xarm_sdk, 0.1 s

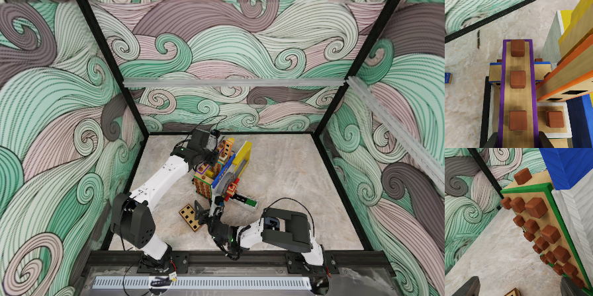R 218 147 109, 88 47 -10, 37 -79 -50, 69. L 399 96 224, 59 -38 -71, -53 -85 1, 31. Camera -116 52 876, 65 1 -76, 0 -100 -1
right.set_servo_cartesian([217.9, 146.9, 108.9, -101.4, -59.6, -52.0])
right.set_gripper_position(614)
left.set_servo_cartesian([398.9, 96.2, 224.1, 179.5, -44.6, -31.8])
left.set_gripper_position(277)

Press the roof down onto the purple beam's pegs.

right.set_servo_cartesian([218.0, 146.7, 108.8, -101.5, -59.6, -51.9])
right.set_gripper_position(619)
left.set_servo_cartesian([401.5, 95.9, 211.5, 179.6, -42.7, -31.4])
left.set_gripper_position(0)
